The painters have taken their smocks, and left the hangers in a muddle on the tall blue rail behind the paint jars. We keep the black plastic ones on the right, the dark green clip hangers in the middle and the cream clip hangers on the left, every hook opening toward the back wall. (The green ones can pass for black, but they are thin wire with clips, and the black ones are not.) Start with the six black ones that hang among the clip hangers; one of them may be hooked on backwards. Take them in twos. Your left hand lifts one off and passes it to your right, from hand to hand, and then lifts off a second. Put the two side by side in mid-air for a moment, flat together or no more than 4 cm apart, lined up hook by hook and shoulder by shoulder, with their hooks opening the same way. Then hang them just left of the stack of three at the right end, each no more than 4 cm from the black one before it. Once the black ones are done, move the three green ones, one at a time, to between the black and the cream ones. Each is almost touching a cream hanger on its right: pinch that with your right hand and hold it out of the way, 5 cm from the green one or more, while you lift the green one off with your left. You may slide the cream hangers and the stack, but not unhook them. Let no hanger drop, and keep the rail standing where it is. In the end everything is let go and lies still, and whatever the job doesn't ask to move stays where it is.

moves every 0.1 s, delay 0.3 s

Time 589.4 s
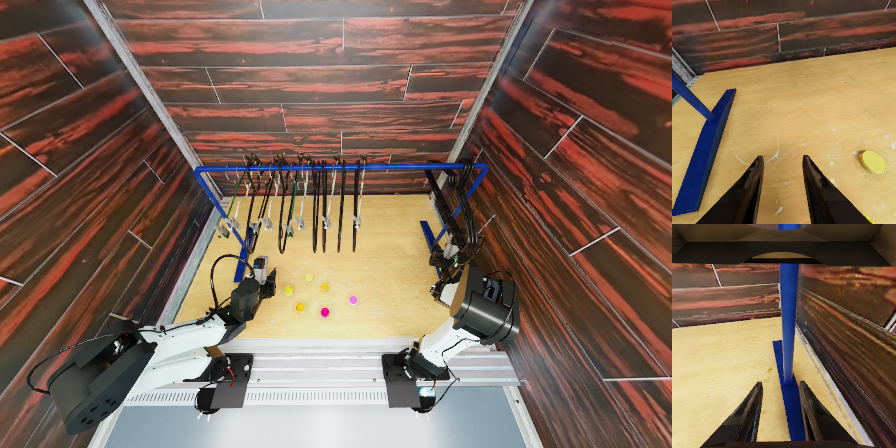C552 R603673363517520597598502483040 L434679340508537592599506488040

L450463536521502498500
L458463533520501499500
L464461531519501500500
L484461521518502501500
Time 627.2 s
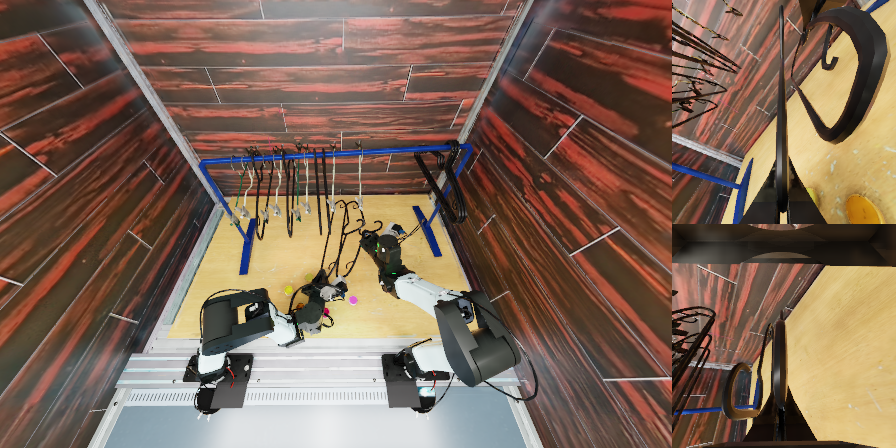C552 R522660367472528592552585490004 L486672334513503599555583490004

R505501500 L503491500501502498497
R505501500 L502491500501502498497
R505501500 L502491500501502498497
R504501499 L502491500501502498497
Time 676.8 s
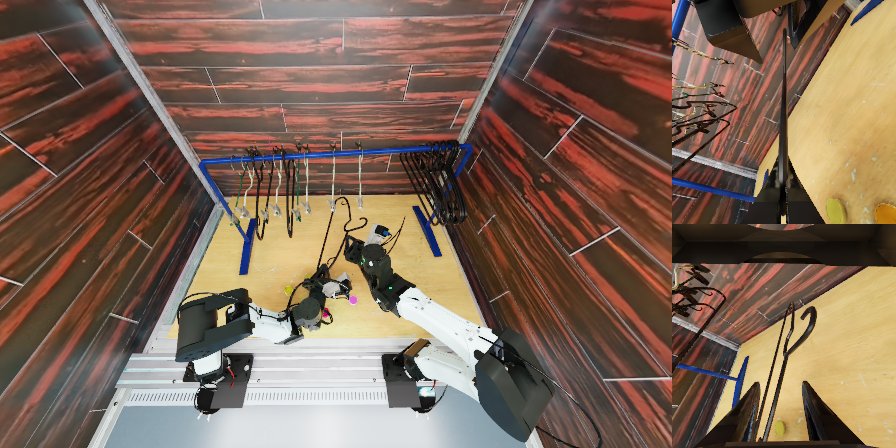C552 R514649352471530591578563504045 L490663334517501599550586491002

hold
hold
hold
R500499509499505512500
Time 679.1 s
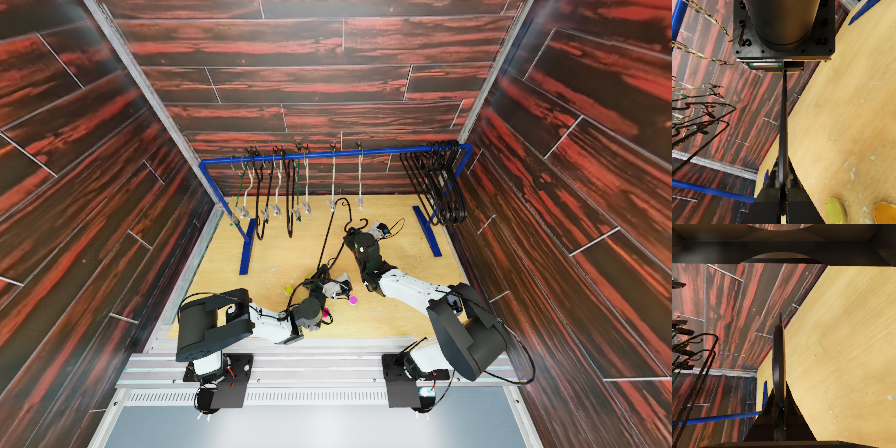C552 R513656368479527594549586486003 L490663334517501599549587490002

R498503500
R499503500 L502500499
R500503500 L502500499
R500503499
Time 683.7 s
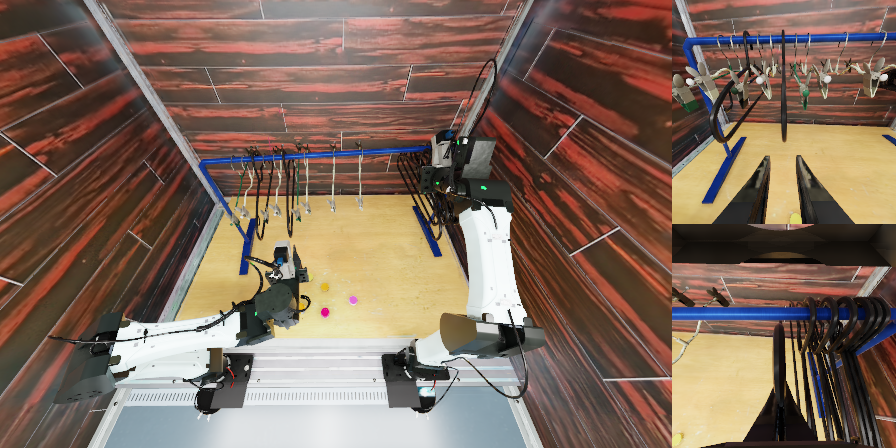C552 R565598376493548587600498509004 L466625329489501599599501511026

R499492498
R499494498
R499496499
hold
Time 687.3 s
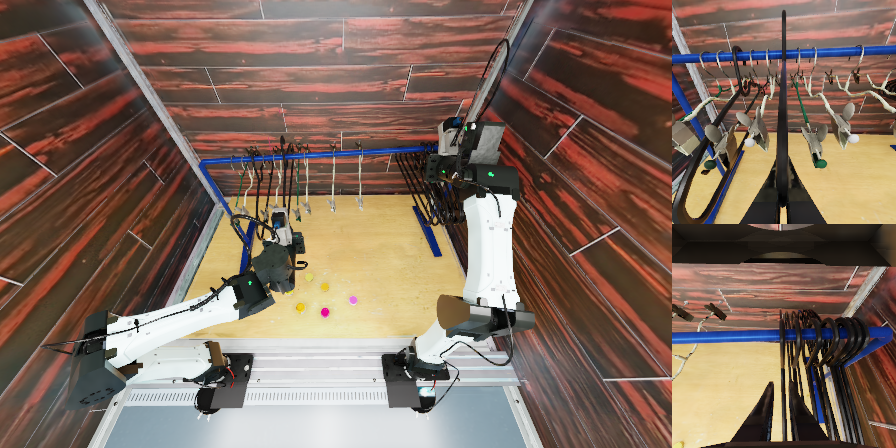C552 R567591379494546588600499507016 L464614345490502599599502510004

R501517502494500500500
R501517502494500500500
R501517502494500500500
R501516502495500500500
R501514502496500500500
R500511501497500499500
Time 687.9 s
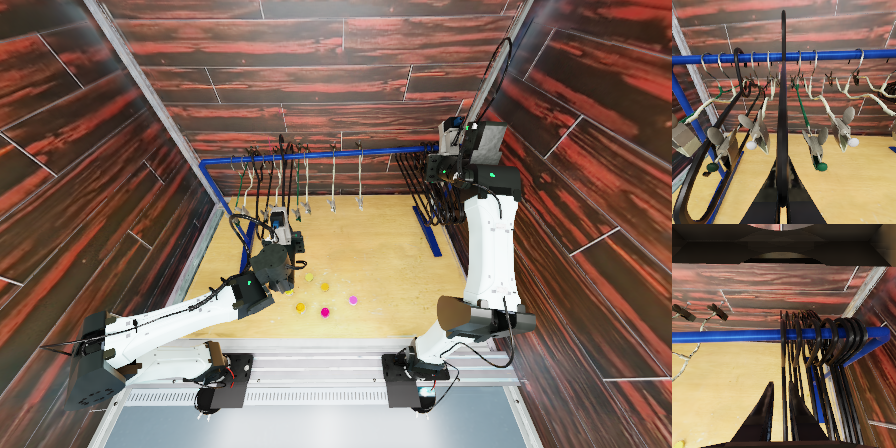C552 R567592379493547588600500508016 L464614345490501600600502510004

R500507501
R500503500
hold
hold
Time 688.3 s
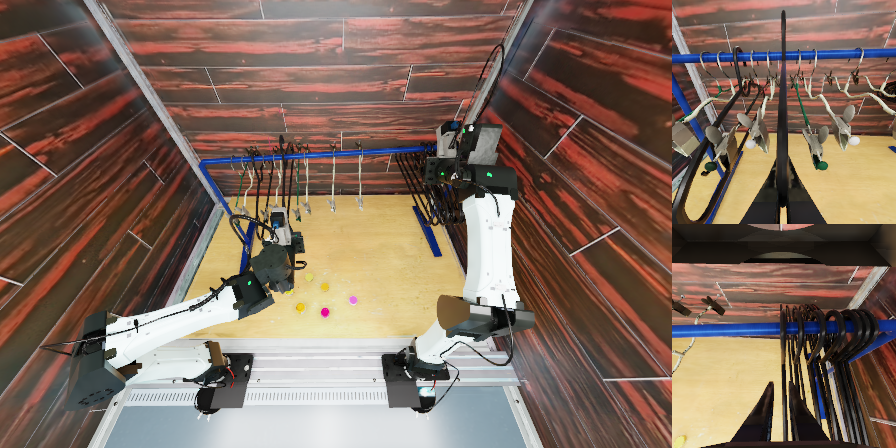C552 R567595380493550586600500508016 L464615345491501600600502509004

hold
hold
R501498500
R501498500
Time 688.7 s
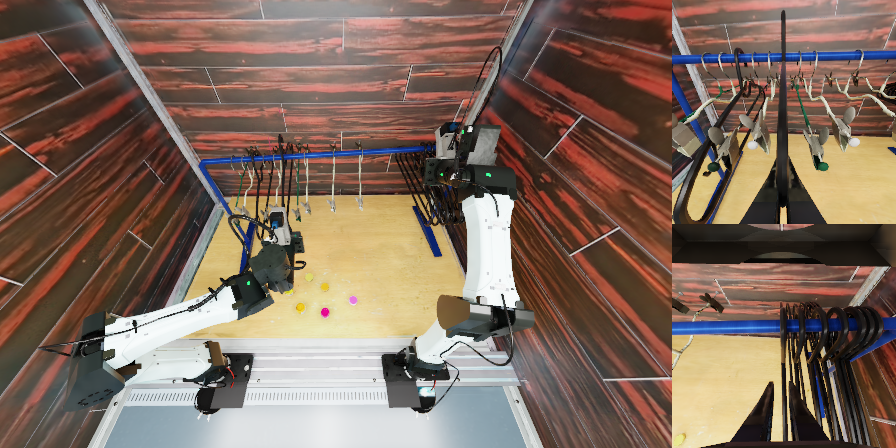C552 R567596380493551586600500508016 L464614345491501600600501509004

R501498500
R500498500
hold
L499505500
R500498500 L498509500500500499498
L498509498
L499504497500499500498
L498499487500498500498
L496498477500496500498
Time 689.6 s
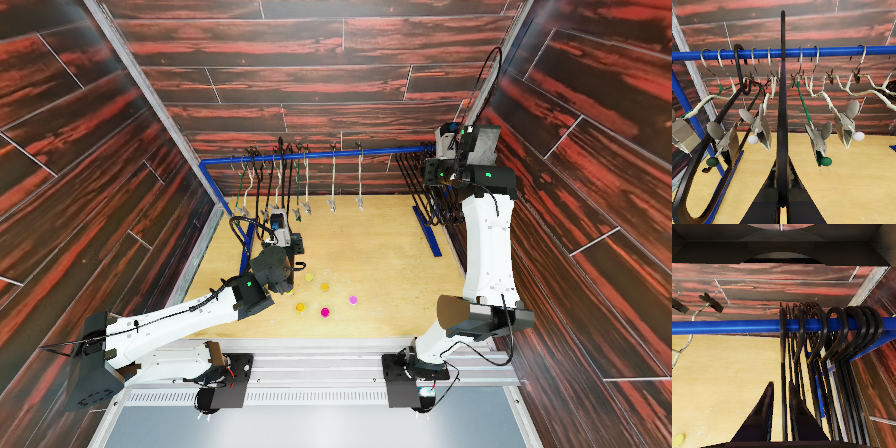C552 R567596380493551586600500508016 L463617345490502600599503510004

L496497468500496499498
L497498464500496499498
L500509466500496498498
L503520468500497498498
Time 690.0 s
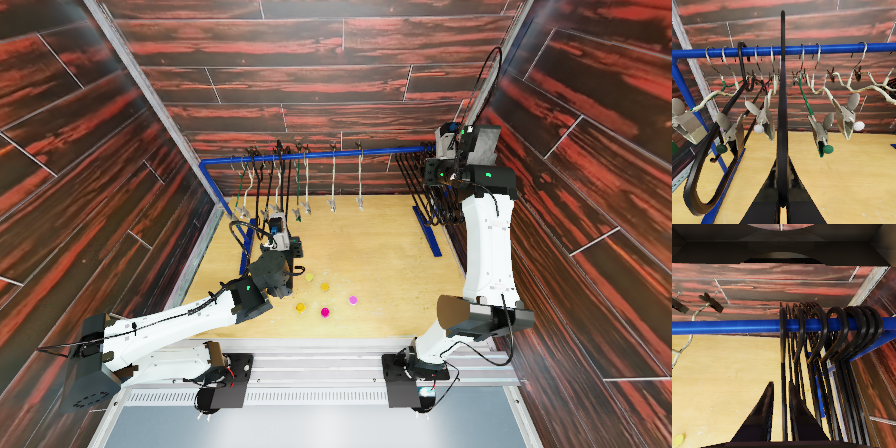C552 R567596380493551586600500508016 L463616340490501599599501510004

R498497500 L504537480502498495498
R497495499502500501500 L503546491503500492498
R492495489503503505529 L500557498504499490498
R487495479504505510529 L502561499503499490498
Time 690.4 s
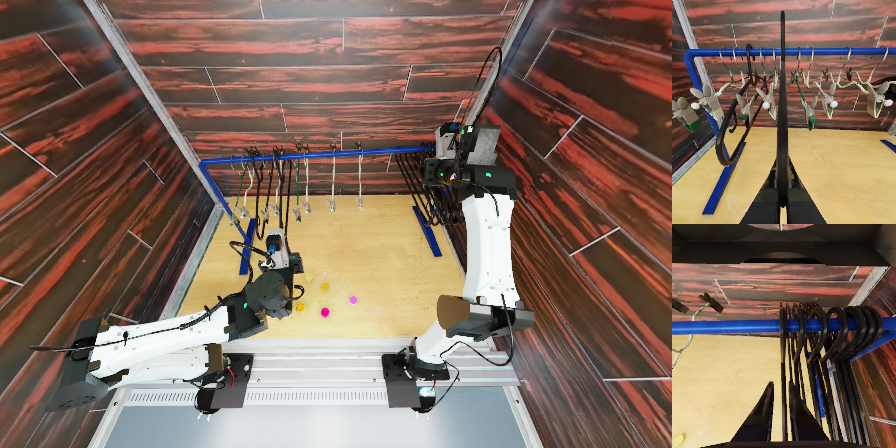C552 R567596380493551586600500508016 L464621330491500600600499509004

R477498458504508515516 L504564498503501493498
R470493443505510518500 L505564497503502495498
R467491433506512520500 L507560495500504510498
R469492433507513521500 L509555494497506524498
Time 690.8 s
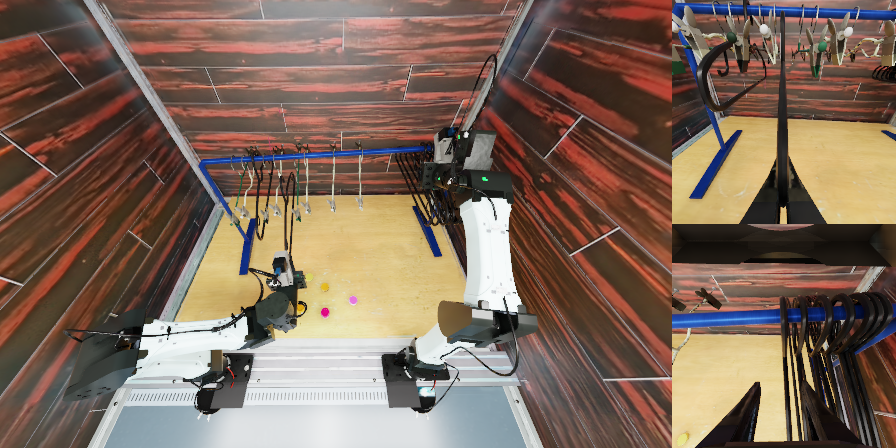C552 R565600375494553585600505504045 L464644330491500600600498509004

R469501443508514523500 L512539495496509532498
R468510453508514525500 L515531495495510537498
R463520473510510526500 L519520498497511537498
R460525489513507527500 L522514501498510536498
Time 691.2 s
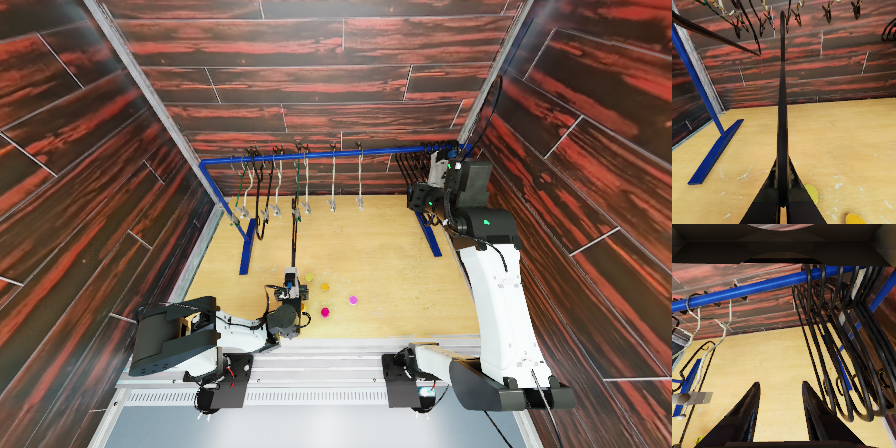C552 R552599352491547588598522498045 L464663329493502600598517506004

R459535507513504525500 L526511504500510537498
R457539519512502524500 L529506506502510536498
R459537524513502524500 L535502509505511535498
R460534523514501524500 L537499511506511534498
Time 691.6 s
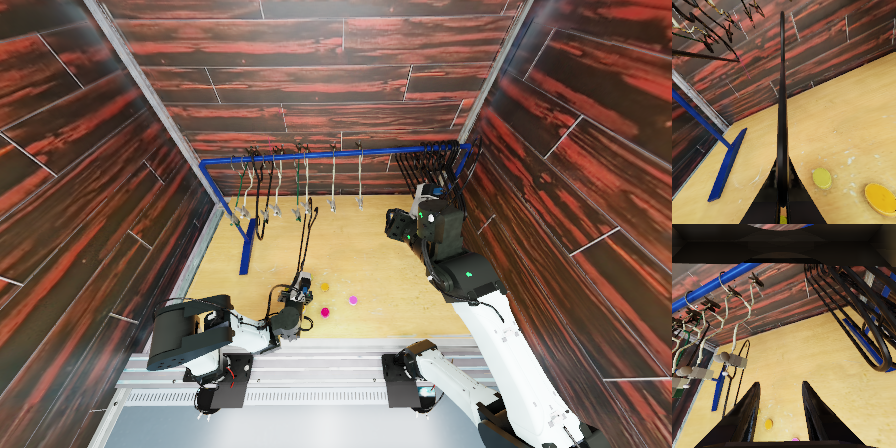C552 R536613344483540590591541499045 L468668329501504600587549497004

R462532520514501524500 L539498513506511534498
R463531518513501523500 L539497514506510533498
R470530514509500518500 L535495511505508525498
R477530510505500512500 L529497508503506519498
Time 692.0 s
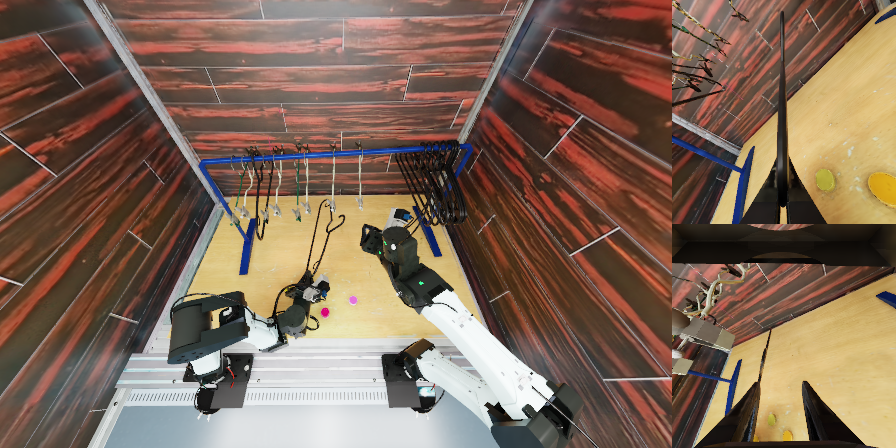C552 R523634349476533591583555502045 L477668332510503599565575491004

R490515505503500507500 L517501504501503510498
R497504501501501502500 L508504502500501503498
R500496500 L504506501
R501496499 L503506501
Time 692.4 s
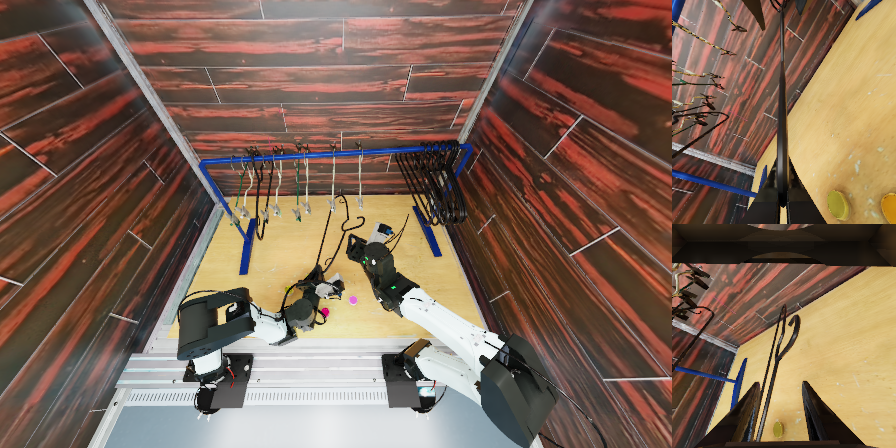C552 R515650352472530591578563503045 L485665335516500599551586491003

R500496499 L503506501
R500496499 L503506501
R500496499 L503506501
R500496499 L503506501
R500496499 L503504501
R500496499 L503501501
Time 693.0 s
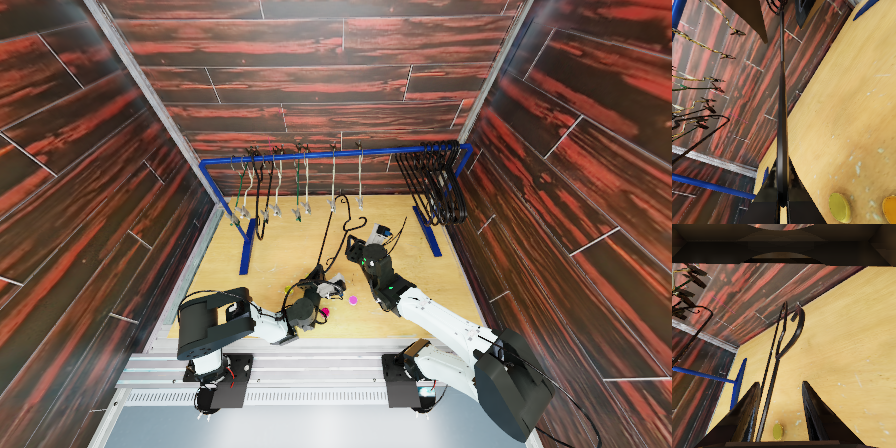C552 R515649352472530591578563503045 L485665335517500599550586491004

R500496499 L503498501
R500497500 L502498501
hold
hold
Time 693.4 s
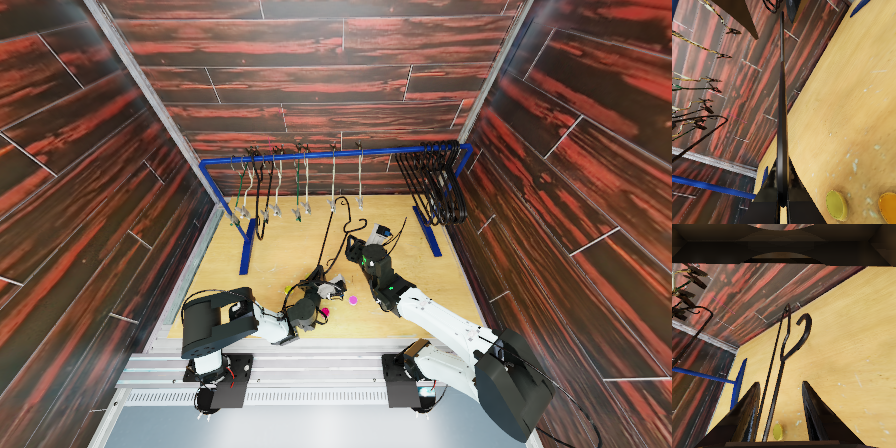C552 R515649352473529592578563503045 L486667335517501599549587491004

hold
R499498508500504513500
R499497515500509525500
R498499522500512531500
R499503526499513533500
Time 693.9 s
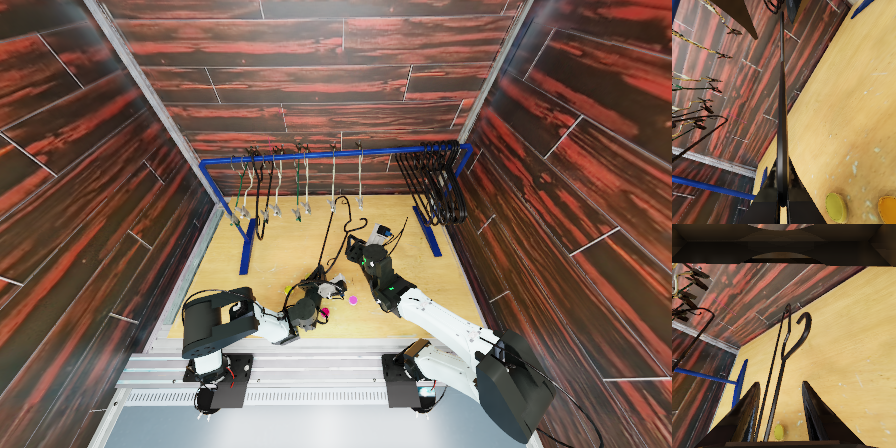C552 R515649352473529592576565502045 L486667335517501599550586491004

R496505529500510528500
R493505532501507523500
R492506534501504513500
R493508534501501504500
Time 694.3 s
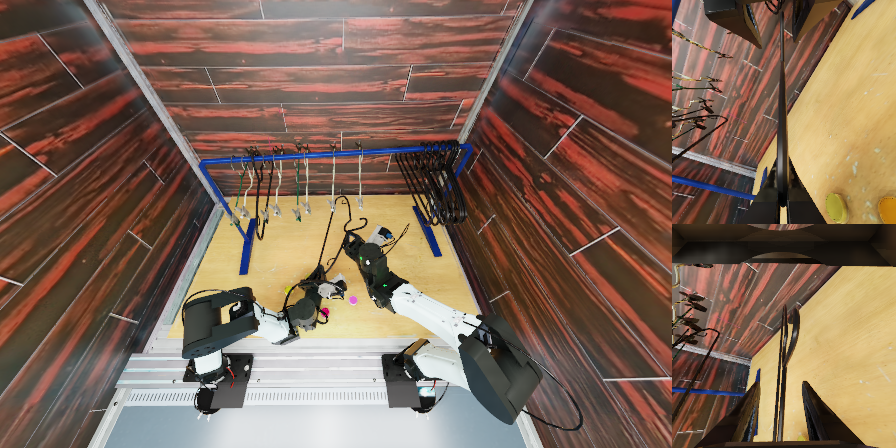C552 R513652357476526593556582492045 L486666335516501599550586491004

R496506521501500500500
R498506509500499499500
R500505501500499499460
R500505501500499498460
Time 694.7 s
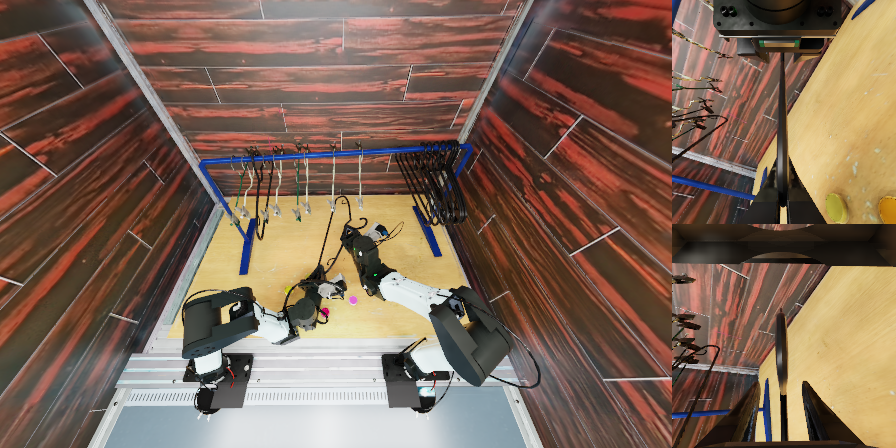C552 R511655367478525594549587489045 L486666335517501599550586491004

R500504501500499499475
R501504501
R501505501
R501504501
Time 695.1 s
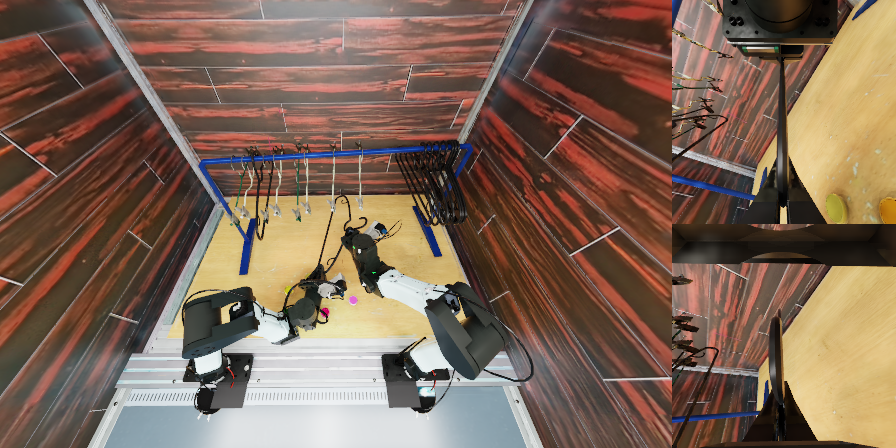C552 R511655367478525594549586488004 L486666335516501599551586491004

R500504501
R499504500
R500504500
R500504500
R500504500
R501503500
R501503499
R501503499
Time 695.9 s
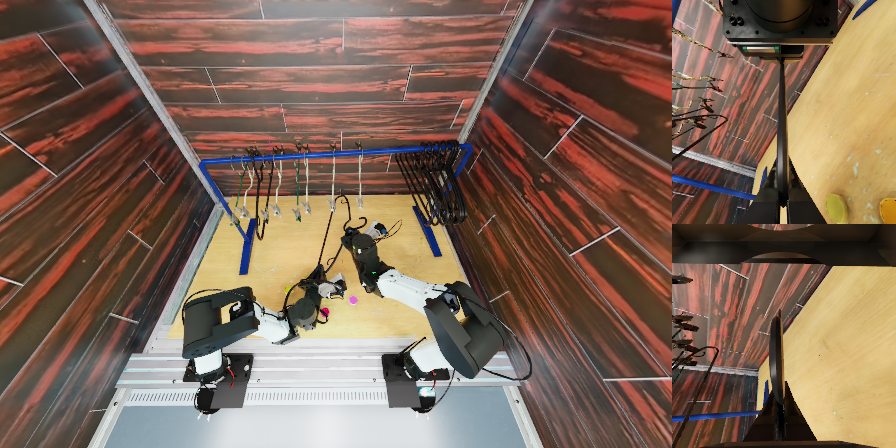C552 R511655367478524594549586489004 L486666335516501599551586491004

R501503499
R501503500
R500502500
R500502500
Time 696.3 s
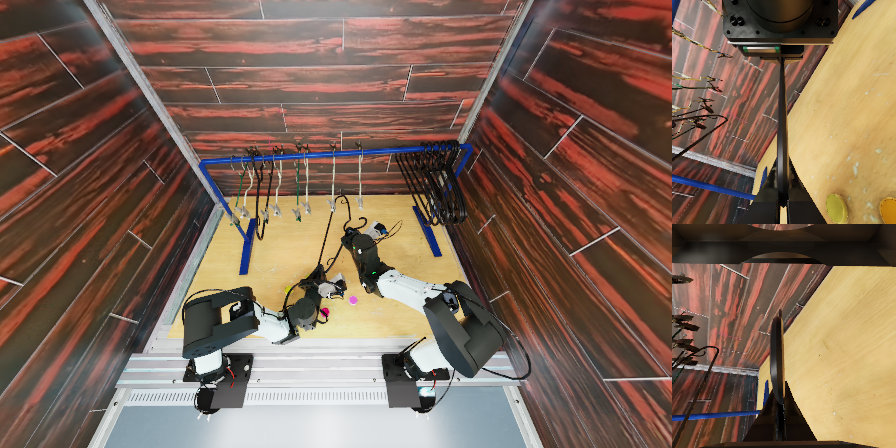C552 R511655367477524594549586490004 L486666335516501599550586491004

R500502500
R500502500
R500502499
R500502500
R500502500
R500502500 L499498498500499500519
L498497496500499499519
L491498483500496499515
L485499471499494499500
R502497500 L474495460497493493506
R504497499501500500496 L463488457495491487506
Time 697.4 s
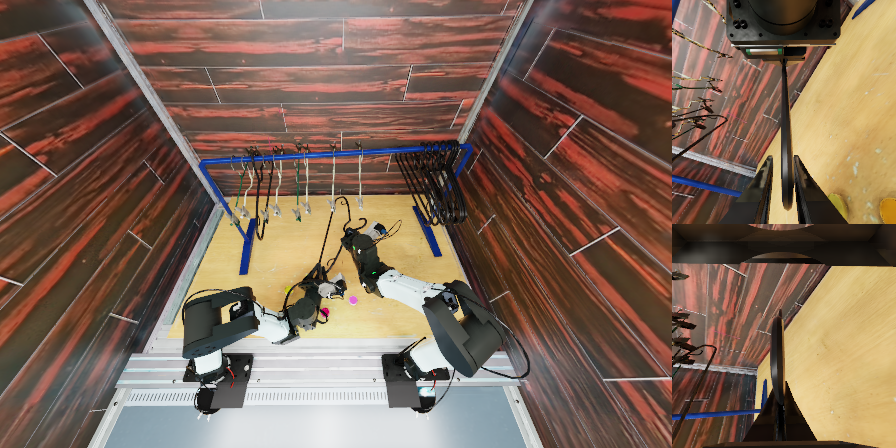C552 R511657367477526594550586489004 L486666335516501599550586491021

R505501496500495499496 L454476466494489479500
R507505493499491498496 L451470474493489476500
R512505494499493499496 L448466488494487472500
R516499496500497500496 L448466496495487472500
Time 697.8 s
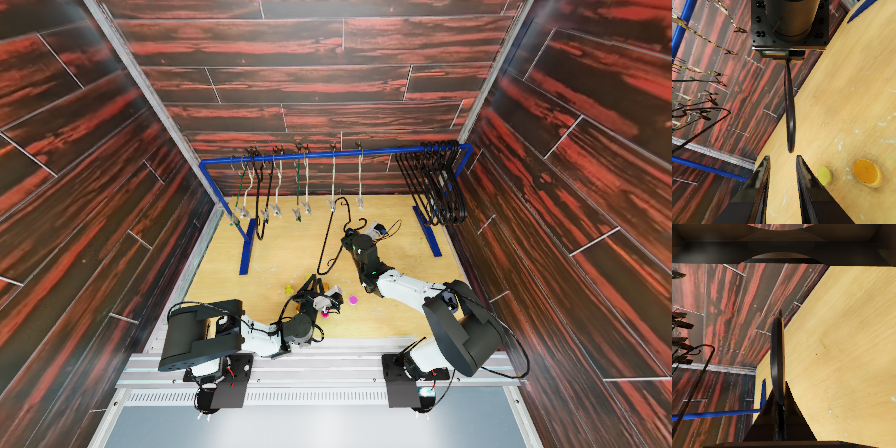C552 R512658367477527593551585488004 L481662321514503599559580489026

R510491497 L452468503497489471500
R504488498503499502496 L457469507498491472500
R500488498503499502496 L458470513499491471500
R499488498503500502496 L459470517499491471500
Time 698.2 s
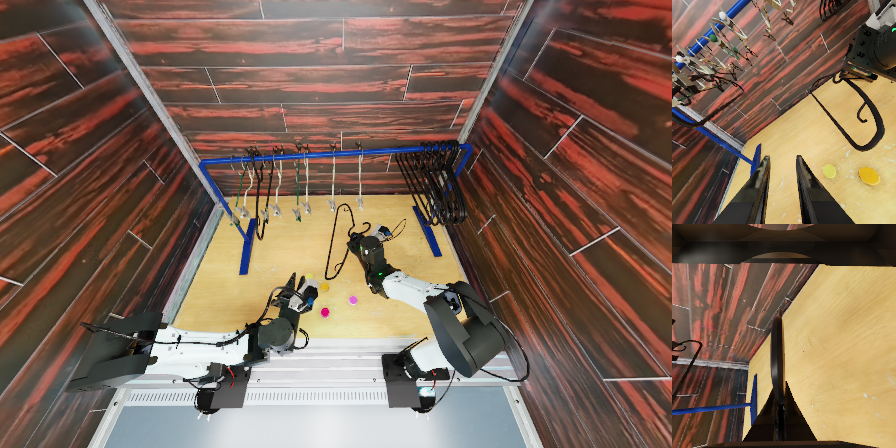C552 R517663366474532591554583486004 L468645318507502600584553493026

R500488498503500502496 L461469518499491471500
R500488498503500502496 L464469518499492472500
R501490499503500501496 L470475514500494477500
R500493499 L475480511500495483500
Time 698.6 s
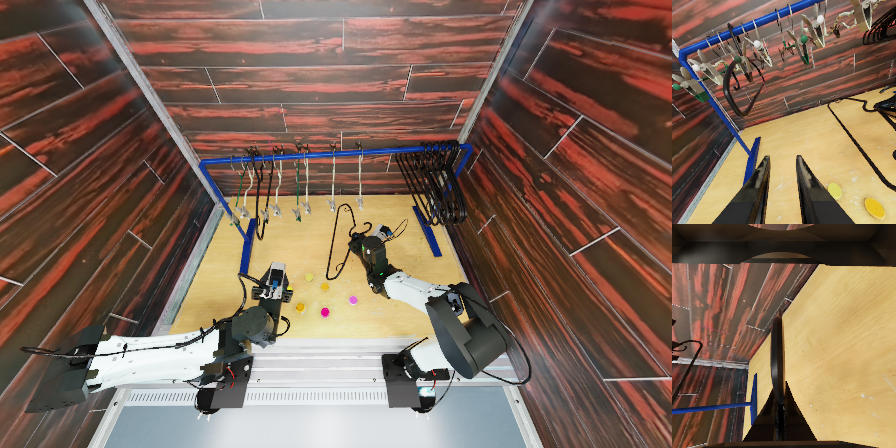C552 R517663366474532591554583487004 L455635322497501600596527502026

R500497500 L487492505500498493500
L495498502500499499500
L500502500
L500502499
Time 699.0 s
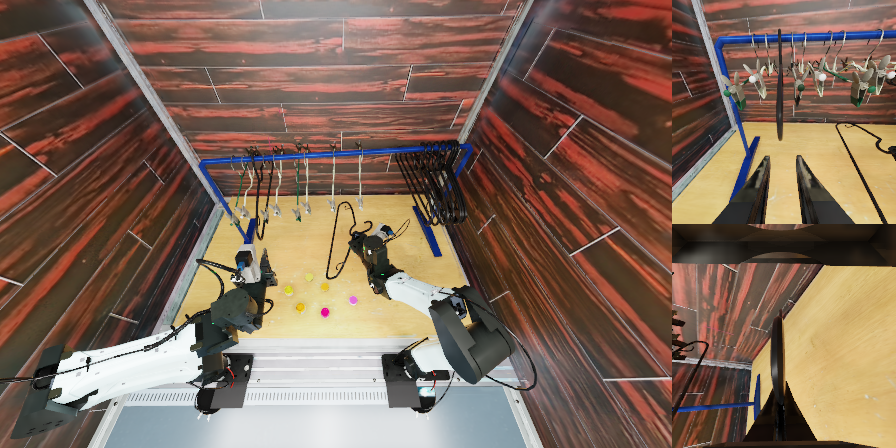C552 R517660366473530592553584488004 L445625327489501599599500511026

L499502499
L499502499
L498502500
L498502500
L499502500
L499502499
L499502499
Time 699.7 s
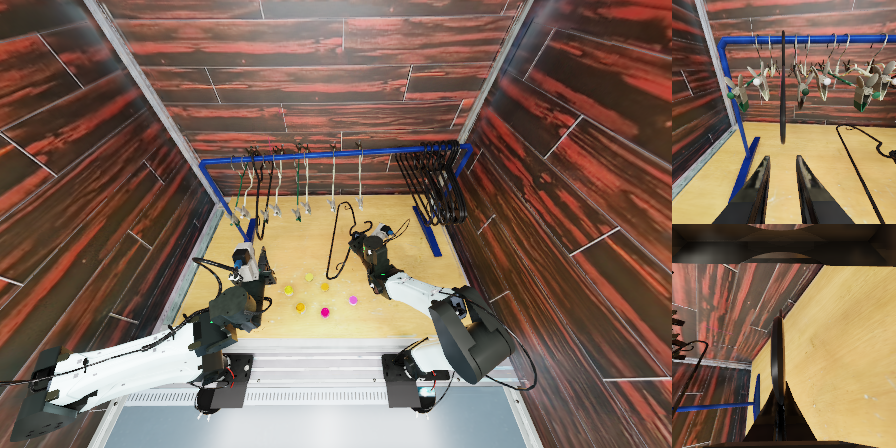C552 R517660366473530592553584489004 L445625327489501599599500511026

L499502500
L499502500
hold
hold
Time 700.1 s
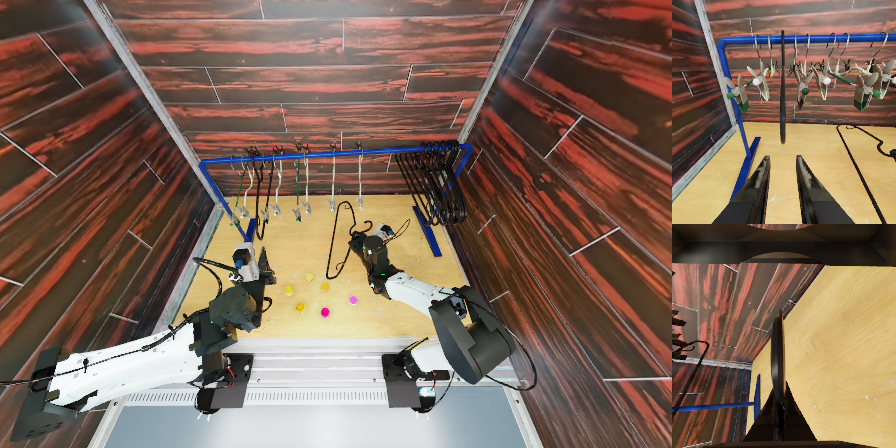C552 R517660366473529592553584489004 L445625327489501599599501511026

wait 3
L505497513501504499500
L510494526502508498500
L507494537502507499500
L507494540502506499500
L506492536501505499500
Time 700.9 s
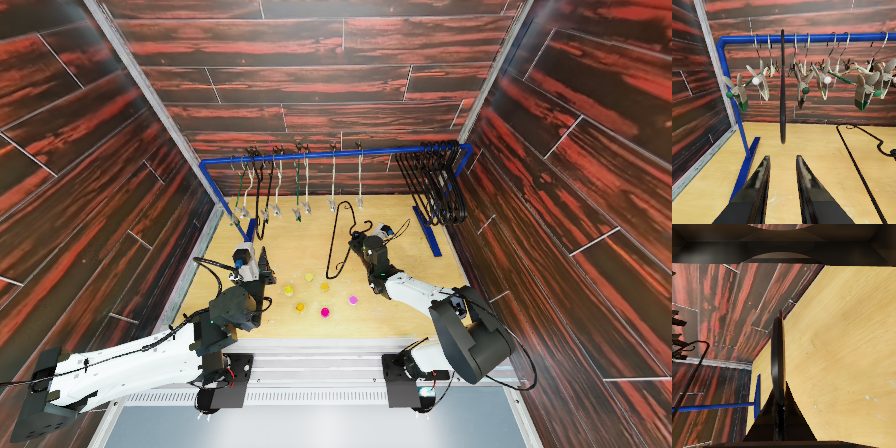C552 R517660366473529592553584489004 L444625330489500599599500511026

L504489531502503497500
L503489518502502498500
L502492507501500498500
L503492502501500498474
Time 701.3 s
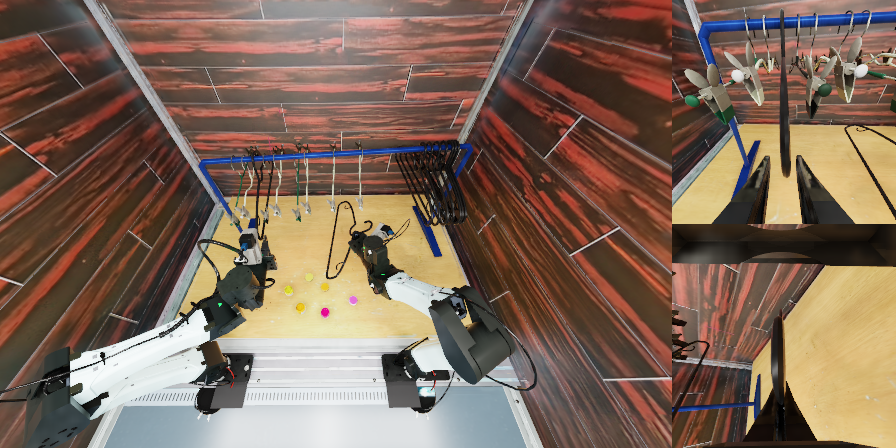C552 R517660366473529592553584489004 L442628341489502599599503511026

L502491501501500498474
L502491502502500498489
L502491502
L502489502
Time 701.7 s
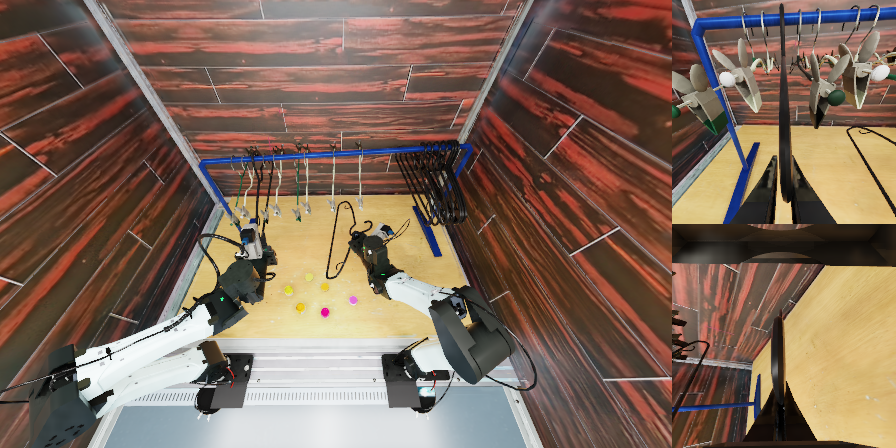C552 R517660366473529592553584489004 L442628343489502599599503511004

L501487502
L501481501500501500498
L500475501498502502498
L499467500499502501498
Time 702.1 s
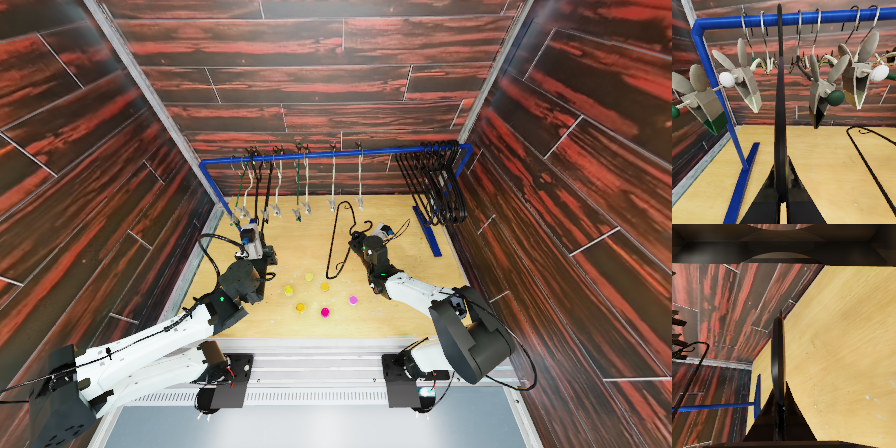C552 R517660366473529592553584489004 L442628343489502599599503511004

L498463500
L498475500501501499497
L500487501501500499497
L500497501
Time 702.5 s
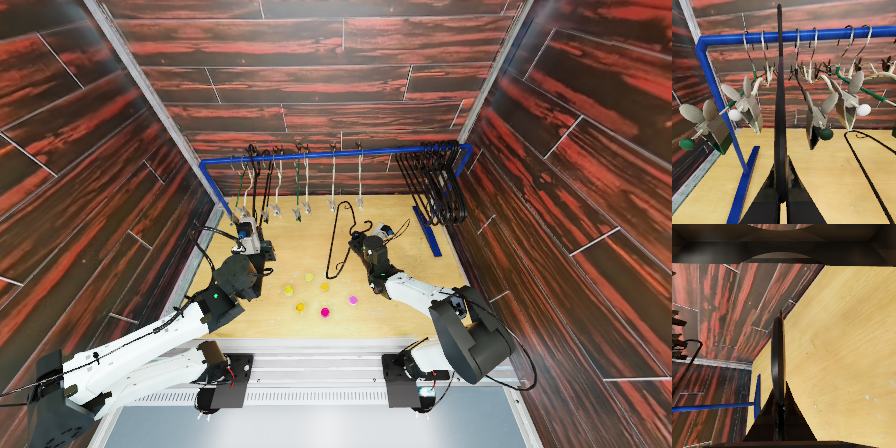C552 R517660366473529592553584489004 L442619343490502599599503510004

L500498501
L500498501
L500498501
L500498501
L500498501
L500498501
L500498501
L500498501
L501498501
L501498501
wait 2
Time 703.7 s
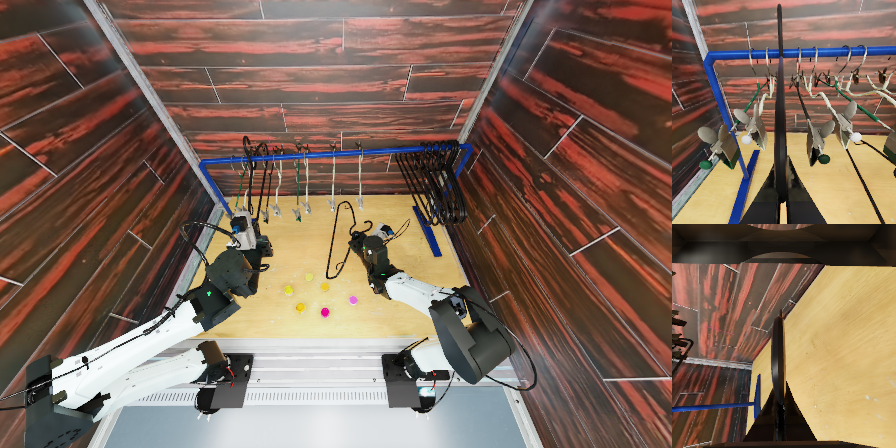C552 R517660366473529592553584489004 L442616343489501599599502511004

hold
L500507500
L500515500
L500514500
L500514500
L500509500
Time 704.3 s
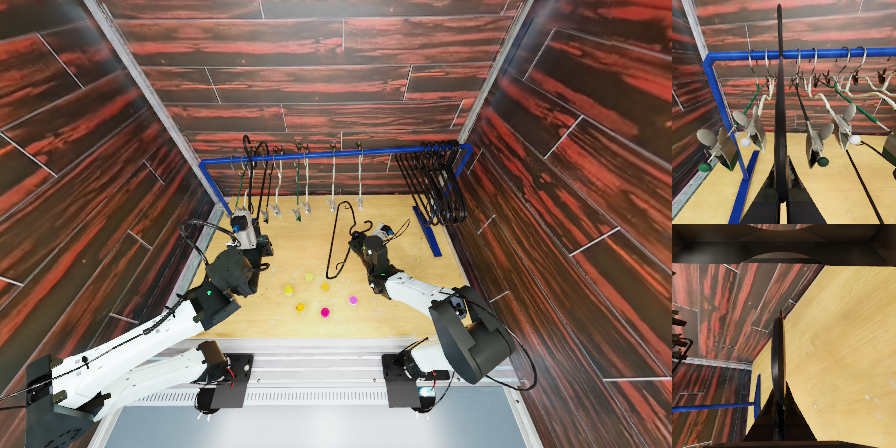C552 R517660366473529592553584489004 L442616343490501599599501510004

L500507499
L500507499
L499508499
L500506499
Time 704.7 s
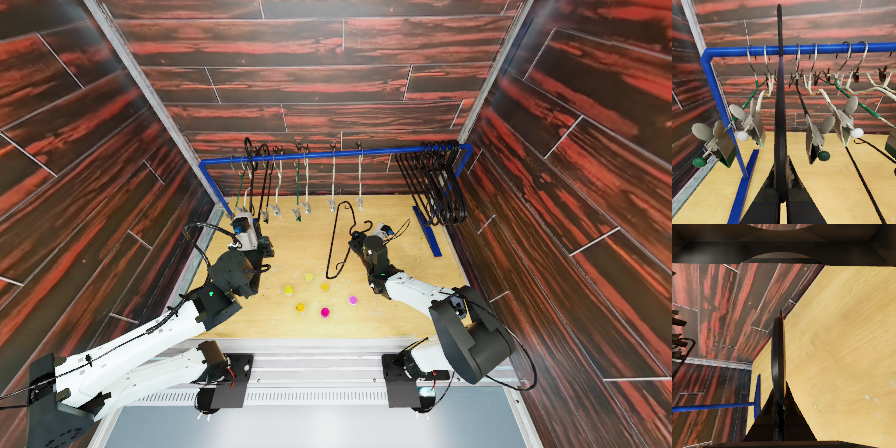C552 R517660366473529592553584489004 L442617344490501599599502510004

L500503500
hold
hold
hold
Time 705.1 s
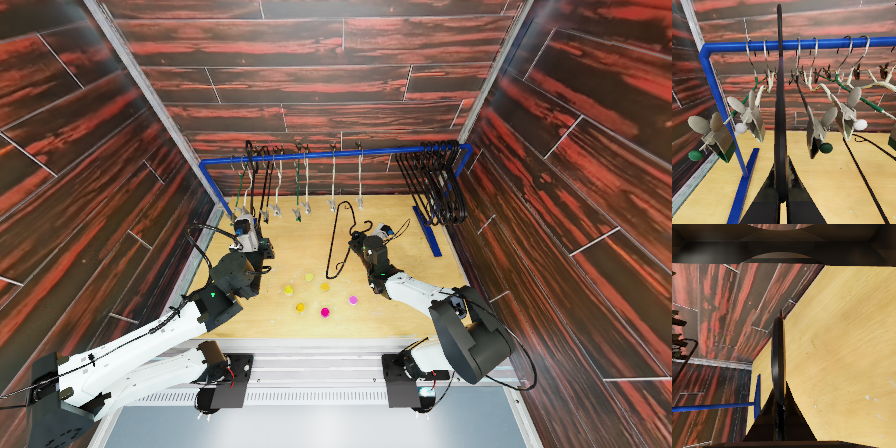C552 R517660366473529592553584489004 L442619343490501599599502510004

hold
hold
L497504488499498501497
L494507477498495502497
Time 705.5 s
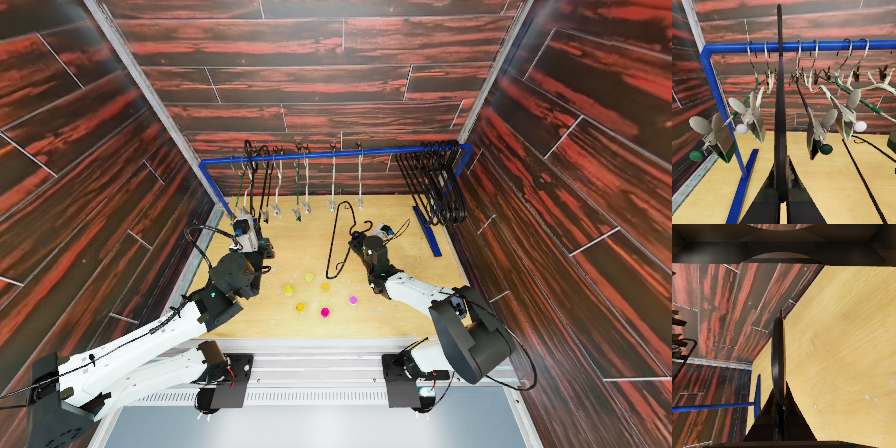C552 R517660366473529592553584489004 L442619343490501599599501510004

L493504467499495501497
L494498463500495500497
L493503464501495497497
L494511466501495495497
L497535476500496495497
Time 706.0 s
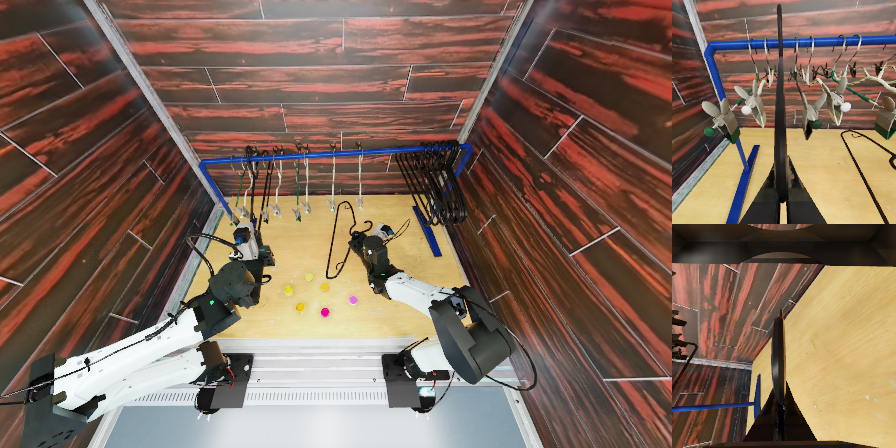C552 R517660366473529592553584489004 L443620336490500600600501510004

L501550485499498493497
L498560489498498492497
L498561489498498490497
L501558489499499492497
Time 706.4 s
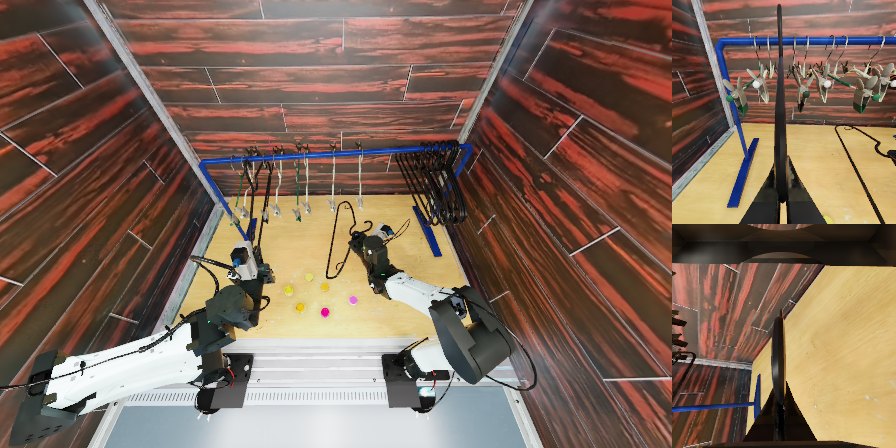C552 R517660366473529592553584489004 L444629327490501600600500510004

L503555490499500494497
L513541494500503505497
L521528498500507515497
L527513503501508519497
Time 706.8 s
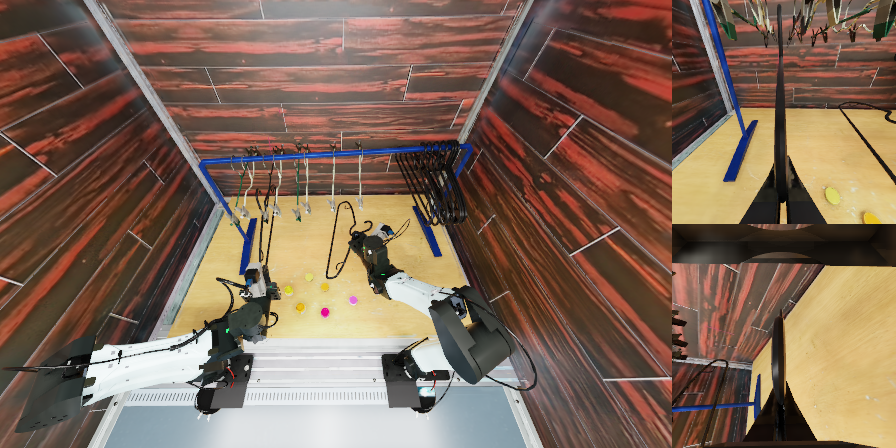C552 R517660366473529592553584489004 L445653324491506599600503508004

L529508506501509522497
L531505507502509523497
L534503509503509524497
L537498511504508523497
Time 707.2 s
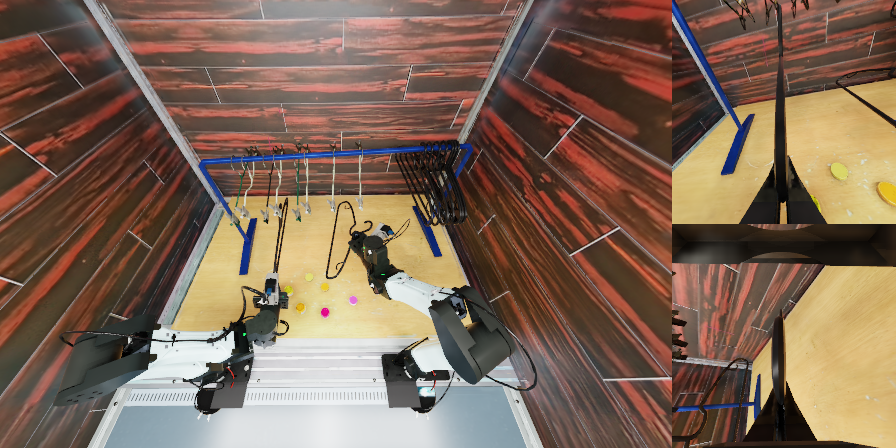C552 R517660366473529592553584489004 L451664324496508600597525501004

L539495512506508523497
L540494512507508523497
L540495512508508524497
L541494513508508525497
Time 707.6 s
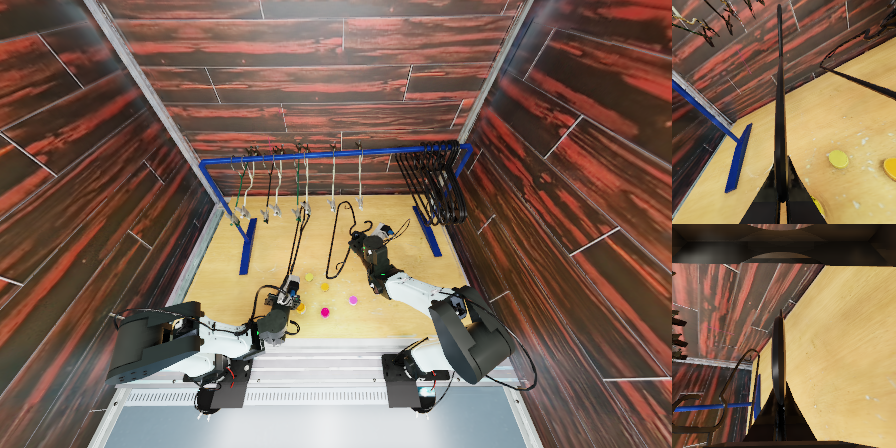C552 R517660366473529592553584489004 L460668327503508600586551493004

L543494514508509526497
L544495515507509526497
L544497515506508527497
L537497512504506521497
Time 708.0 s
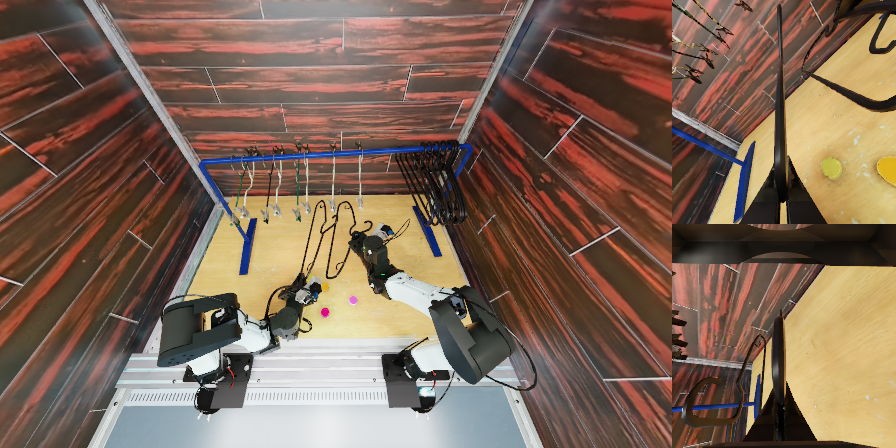C552 R517660366473529592553584489004 L472670330510504599568573491004

L530496510503505515497
L516497506501502507497
L506499503500500501497
L502501502
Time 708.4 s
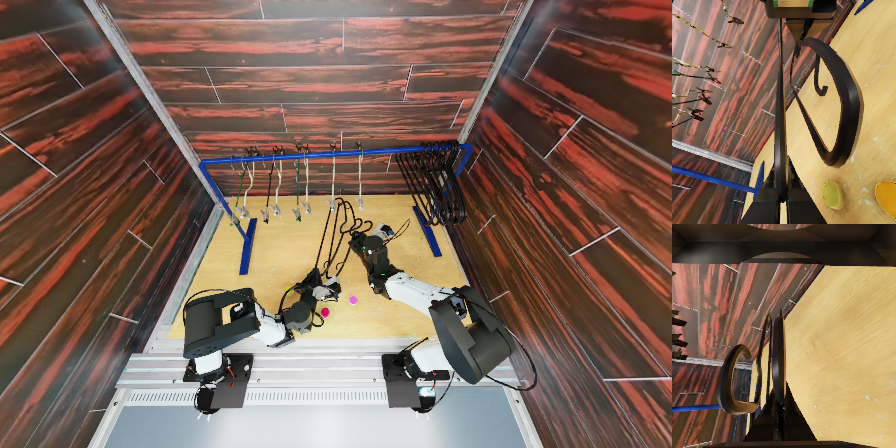C552 R517660366473529592553584489004 L484668334516501599551586491004

L502501502
L501501502
L502501502
L502501502
L502501502
L502501502
L501501502
hold
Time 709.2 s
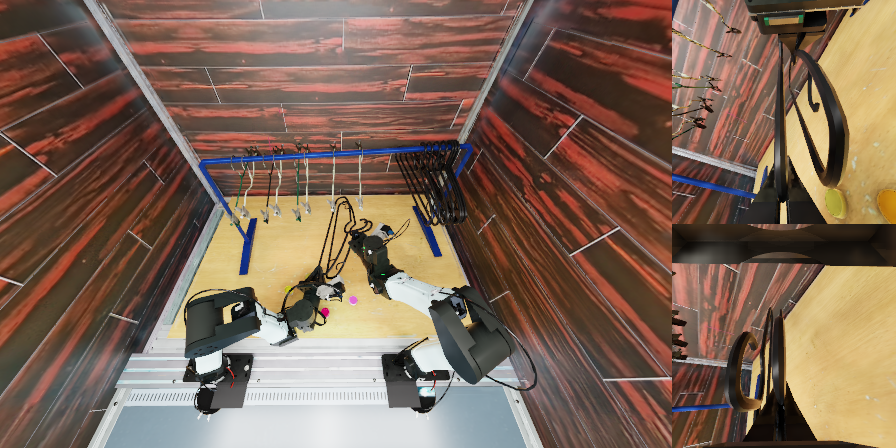C552 R517660366473529592553584489004 L485668334517501599549587491004

hold
hold
hold
hold
